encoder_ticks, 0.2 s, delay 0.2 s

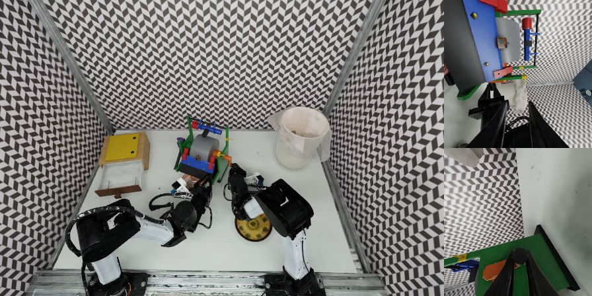R joints 34 114 42 58 29 104, 440 -110 86, 97 6 -23, -24 11 -97, 17. L joints -58 104 36 73 -39 -84, 323 -5 182, 95 -32 5, -6 -3 100, 34. Camera -103 -68 887, 63 2 -78, 1 -100 -1
2430,3349,2528,2710,2376,3236,17,1390,3235,2454,2882,1610,1091,34

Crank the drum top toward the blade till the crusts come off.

2406,3346,2551,2724,2359,3223,1,1390,3235,2454,2882,1610,1091,34
